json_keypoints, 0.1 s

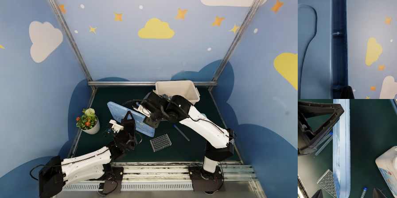R 215 45 334, 43 35 -83, 87 -43 26, 60. L 262 158 294, 100 7 6, -6 1 100, 1. Camera -119 50 884, 64 -1 -77, -1 -100 0
{"right": {"points": [164.1, 2.2, 433.8, 180.8, 61.6, 323.4, 250.0, 27.5, 344.5]}, "left": {"points": [142.9, 149.9, 287.0, 261.8, 158.3, 304.1, 263.0, 158.1, 283.5]}}

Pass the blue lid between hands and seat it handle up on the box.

{"right": {"points": [161.8, 5.3, 435.5, 178.9, 64.4, 325.1, 248.0, 31.3, 346.8]}, "left": {"points": [139.8, 152.0, 288.0, 258.4, 159.0, 307.3, 260.0, 158.1, 287.4]}}
